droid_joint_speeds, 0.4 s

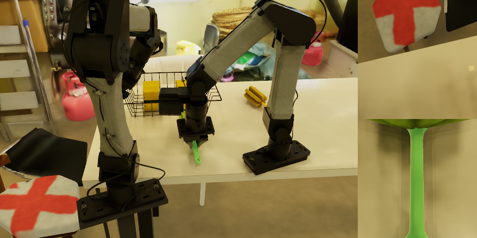R joints 67 92 46 -44 15 82, 133 -24 23, 23 -10 -97, -25 -97 4, 19. L joints -32 84 70 -78 -32 -92, 248 181 175, 26 47 -85, 87 -50 -2, 77. Camera -505 286 557, 79 -32 -53, -37 -93 0

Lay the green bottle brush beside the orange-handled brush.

[0.09, -0.29, 0.10, -0.34, -0.01, 0.12, 1.00, 0.00, 0.00, 0.00, 0.00, 0.00, 0.00, 0.15]
